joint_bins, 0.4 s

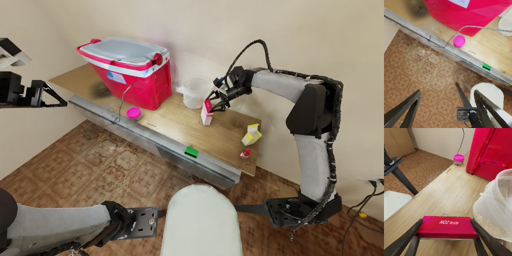R joints 16 139 124 -58 -59 -71, 459 -33 131, -9 87 -49, 99 10 0, 80. L joints 40 90 109 -87 18 36, 281 476 306, 48 0 -88, 0 -100 0, 93. Camera 38 92 511, 58 -5 -81, -5 -100 3

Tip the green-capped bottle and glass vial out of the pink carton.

128 129 130 126 128 128 214 128 128 128 128 128 128 255
